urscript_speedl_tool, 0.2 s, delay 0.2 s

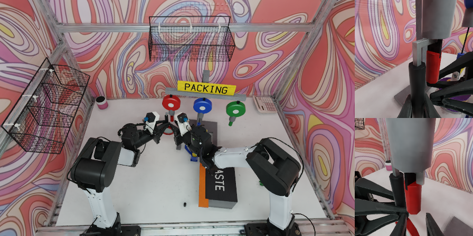R -15 693 524, -60 12 79, 79 -1 61, 25. L -47 698 532, 79 0 61, 61 0 -79, 14. Camera 872, 0 78 63, 100 0 0

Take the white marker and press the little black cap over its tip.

speedl(in_tool([-0.026, -0.012, -0.085, 0.06, -0.09, 0.01]), a=5) # right
rq_move(189) # right
speedl(in_tool([-0.003, 0.002, -0.013, 0.03, -0.02, -0.01]), a=5) # left
rq_move(185) # left
